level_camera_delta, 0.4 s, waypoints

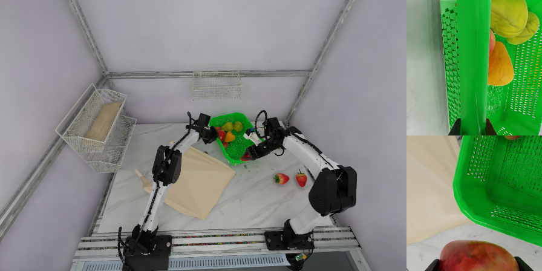R 230 690 473, -49 86 16, 78 34 53, 61. L 86 764 659, 59 71 39, 68 -69 22, 18. Camera 860, 0 75 66, 100 0 0

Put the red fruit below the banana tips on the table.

R502520465542496509495 L500500500500500500496
